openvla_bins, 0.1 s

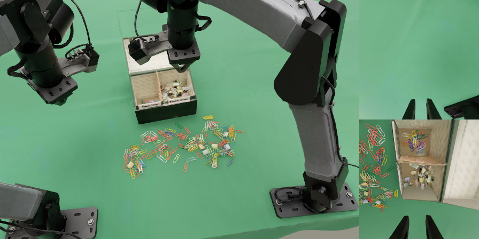R 0 -137 623, -3 42 91, -22 -89 40, 24. L -279 -50 578, -19 42 89, 72 68 -17, 17. Camera 622, 0 -57 -82

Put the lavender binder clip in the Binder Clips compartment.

done
